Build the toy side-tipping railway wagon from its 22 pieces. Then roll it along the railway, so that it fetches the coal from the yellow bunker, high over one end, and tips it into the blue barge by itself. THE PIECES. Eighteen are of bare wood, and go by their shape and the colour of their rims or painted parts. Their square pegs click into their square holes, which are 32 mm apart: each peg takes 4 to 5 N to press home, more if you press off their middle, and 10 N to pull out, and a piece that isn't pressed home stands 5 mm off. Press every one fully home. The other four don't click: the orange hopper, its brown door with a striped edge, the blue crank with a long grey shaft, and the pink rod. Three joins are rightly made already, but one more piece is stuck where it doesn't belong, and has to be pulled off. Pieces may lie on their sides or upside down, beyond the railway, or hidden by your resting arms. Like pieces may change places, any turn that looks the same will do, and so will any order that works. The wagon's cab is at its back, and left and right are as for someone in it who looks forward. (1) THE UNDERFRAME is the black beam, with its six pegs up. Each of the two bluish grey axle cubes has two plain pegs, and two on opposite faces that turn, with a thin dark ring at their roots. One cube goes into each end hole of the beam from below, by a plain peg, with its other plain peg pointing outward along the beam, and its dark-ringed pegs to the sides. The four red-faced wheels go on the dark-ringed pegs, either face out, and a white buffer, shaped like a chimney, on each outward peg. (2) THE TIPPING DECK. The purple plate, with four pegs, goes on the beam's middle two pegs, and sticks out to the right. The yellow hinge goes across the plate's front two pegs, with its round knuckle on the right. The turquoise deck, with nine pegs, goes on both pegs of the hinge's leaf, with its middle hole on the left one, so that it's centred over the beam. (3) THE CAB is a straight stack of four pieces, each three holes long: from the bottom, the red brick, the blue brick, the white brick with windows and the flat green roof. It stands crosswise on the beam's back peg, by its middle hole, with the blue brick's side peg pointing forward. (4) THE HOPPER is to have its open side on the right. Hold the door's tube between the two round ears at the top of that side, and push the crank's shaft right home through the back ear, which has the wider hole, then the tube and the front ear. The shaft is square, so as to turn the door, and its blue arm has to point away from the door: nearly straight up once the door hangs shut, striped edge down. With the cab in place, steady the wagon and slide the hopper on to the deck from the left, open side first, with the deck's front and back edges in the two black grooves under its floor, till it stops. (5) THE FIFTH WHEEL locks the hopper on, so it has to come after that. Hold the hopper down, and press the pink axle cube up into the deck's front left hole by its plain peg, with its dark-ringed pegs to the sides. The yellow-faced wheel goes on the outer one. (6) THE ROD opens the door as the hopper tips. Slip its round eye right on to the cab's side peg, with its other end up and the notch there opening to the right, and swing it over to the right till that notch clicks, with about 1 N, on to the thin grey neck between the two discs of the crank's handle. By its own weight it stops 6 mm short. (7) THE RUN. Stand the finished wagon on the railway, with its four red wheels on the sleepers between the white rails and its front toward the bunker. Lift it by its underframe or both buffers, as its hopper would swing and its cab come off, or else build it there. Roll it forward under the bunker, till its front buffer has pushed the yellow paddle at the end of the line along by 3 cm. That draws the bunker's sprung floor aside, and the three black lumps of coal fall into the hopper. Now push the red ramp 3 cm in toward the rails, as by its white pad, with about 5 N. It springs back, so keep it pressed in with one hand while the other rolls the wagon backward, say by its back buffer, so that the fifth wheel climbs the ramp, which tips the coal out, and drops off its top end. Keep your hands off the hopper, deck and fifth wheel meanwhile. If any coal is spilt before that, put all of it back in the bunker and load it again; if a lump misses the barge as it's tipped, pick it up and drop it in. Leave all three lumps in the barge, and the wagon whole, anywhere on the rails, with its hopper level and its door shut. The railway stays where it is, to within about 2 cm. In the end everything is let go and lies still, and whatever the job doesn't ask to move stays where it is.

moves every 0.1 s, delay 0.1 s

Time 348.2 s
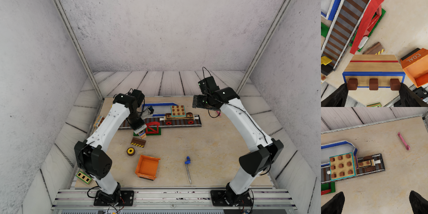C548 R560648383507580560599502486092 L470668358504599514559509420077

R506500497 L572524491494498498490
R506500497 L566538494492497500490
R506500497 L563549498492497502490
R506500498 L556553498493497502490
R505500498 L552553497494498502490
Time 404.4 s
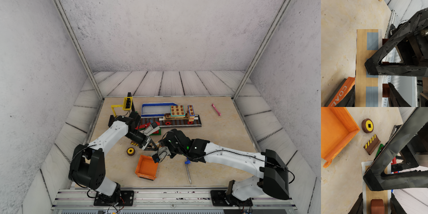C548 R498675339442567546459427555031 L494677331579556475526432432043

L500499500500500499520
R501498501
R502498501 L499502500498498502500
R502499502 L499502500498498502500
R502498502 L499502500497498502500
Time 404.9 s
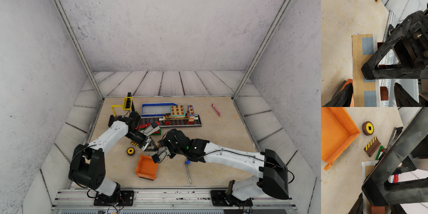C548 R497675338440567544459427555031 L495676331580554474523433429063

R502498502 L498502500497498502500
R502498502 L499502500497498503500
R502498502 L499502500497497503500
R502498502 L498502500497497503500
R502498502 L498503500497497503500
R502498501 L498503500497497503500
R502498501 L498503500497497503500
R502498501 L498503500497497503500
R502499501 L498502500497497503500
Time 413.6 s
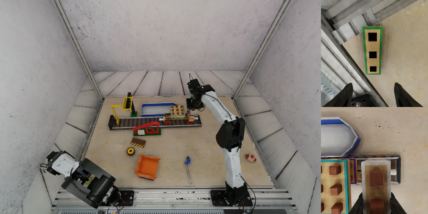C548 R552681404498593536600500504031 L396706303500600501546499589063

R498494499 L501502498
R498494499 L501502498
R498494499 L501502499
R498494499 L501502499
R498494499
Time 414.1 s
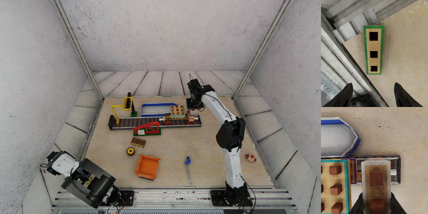C548 R552681404498593536600500504031 L396707303500600500545500589063

R498494499
R498496499
hold
R501502498
R502503498
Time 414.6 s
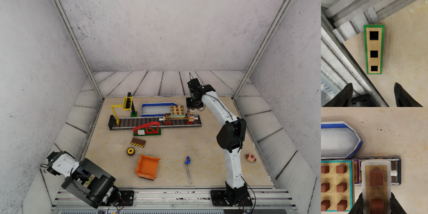C548 R551678405497592539600501505031 L396707303500600500545500589063

R502503498
R502502498
R502502498
R502502498
R502502498
R502502498
R502502498
R502502498
R502502498
R504502498
R506503499498502500490
R506503499
R504502499
R503502499
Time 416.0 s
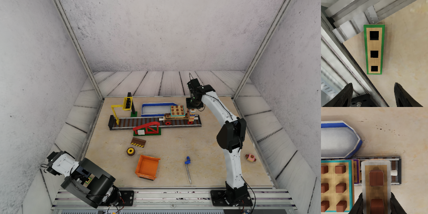C548 R551679404497592538600501504031 L396707302500600499545500589063

R503502499
R503502499
R503502499
R503502499
R503502499
R503502499
R503502499
R503502499
R503502499
R503502499
R503502499
R503502499
R503502499
R503502499
R503501499
R503501499
R503501499
R503501500
R503501499
R503501500
R502501500
hold
R502500501
R503500501
R503500501
R502500501
hold
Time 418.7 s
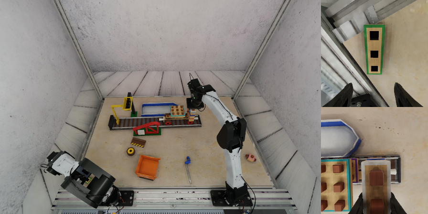C548 R552679404498593537600501504031 L396707302500600499545500589063

hold
hold
hold
hold
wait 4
R499502500
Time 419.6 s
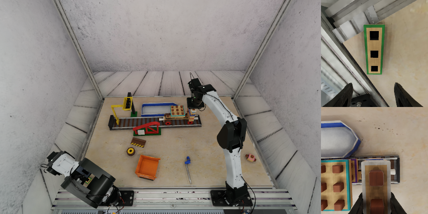C548 R553678404498593538600501503031 L396707302500600499545500589063

R499502500
R497502500
R495502500499499500490
R495503500
R496505500
R497509499
R498510499
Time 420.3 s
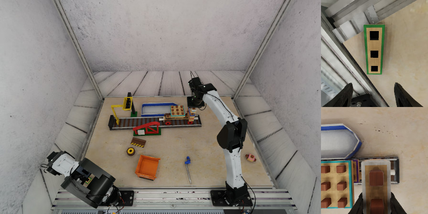C548 R552676405497592539600501503031 L396707302500600499545500589063

R497510499
R497510499
R497510500
R497510500
R497510500
R497510500
R497510500
R498510500
R498509500
R498510500
R498509500
R498510500
R498510500
R498510500
R498509500
R498510500
R498509500
R498509500
R498509500
R498509500
R498508500
R498508500
R498507500
R499505500
R499503499
R499503499
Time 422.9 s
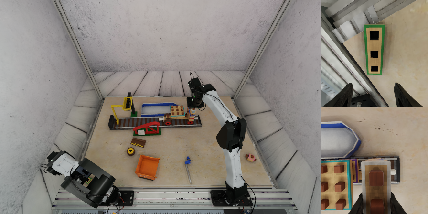C548 R552678404498593538600501503031 L396707302500600499545500589063

R499503499
R499503499
R499503499
R499503499
R499503499
R499503499
R499503499
R499503499
R499503499
R499503499
R499503499
R499503499
R499503499
R499503499
R499503499
R499503499
R499503500
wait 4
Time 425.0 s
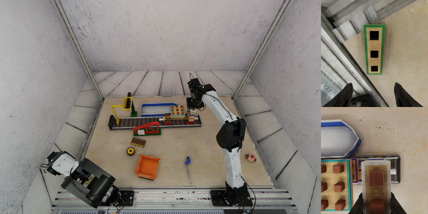C548 R552679404498593537600501504031 L396707302500600499545500589063

hold
R500500501
R500501501
R500503501
R500506501
R500505501
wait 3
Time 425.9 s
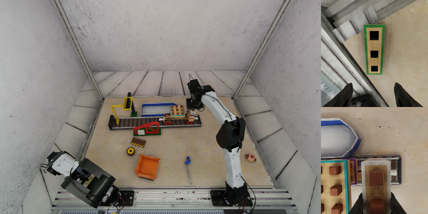C548 R552681404498593536600501504031 L396707302500600499545500589063

hold
R500498499
R501498499
R501498498
R501498498
R501498498
R501498498
R501498498
R501498498
R501498498
R501498499
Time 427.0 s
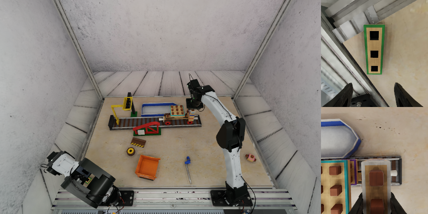C548 R552681405498593537600501504031 L396707302500600499545500589063

R501498499
R501498499
R501498499
R501498499
hold
R501498499
R501498499
R501498499
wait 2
R500502499
R500505498498500500490
R502518492493500499490
R504532485487500497490
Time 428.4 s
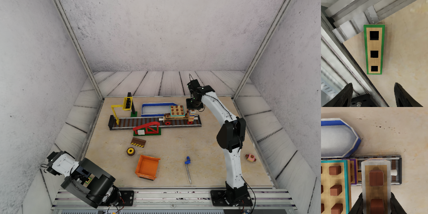C548 R552681404497593537600501504031 L396707302500600499545500589063

R505543478483500496490
R507553472479500495490
R508560467475500494490
R510567461471500493490
R509572457468500493490
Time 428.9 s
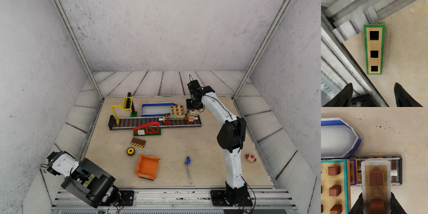C548 R552682404497593537600501504031 L396707302500600499545500589063

R509578452465500493490
R512582445462500492490
R515586438458500490490
R517587437457499489490
R519590436456499487490
R517589438458499489490
R515588441459500490490
R511566458470500493490
R506545474480500495490
